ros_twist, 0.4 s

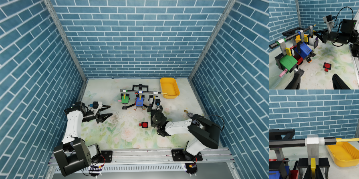R 324 -97 209, 99 -10 5, -10 -99 -3, 7. L 217 209 248, 33 -94 -12, -94 -34 0, 54. Camera -127 61 877, 64 -2 -77, -2 -100 1

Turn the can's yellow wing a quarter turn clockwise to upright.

right_twist: {linear: {x: 0.003, y: 0.002, z: 0.001}, angular: {x: -0.04, y: 0.00, z: -0.01}}
right_gripper: {position: 0.024}
left_twist: {linear: {x: 0.000, y: 0.000, z: 0.000}, angular: {x: 0.00, y: 0.00, z: 0.00}}
left_gripper: {position: 0.055}
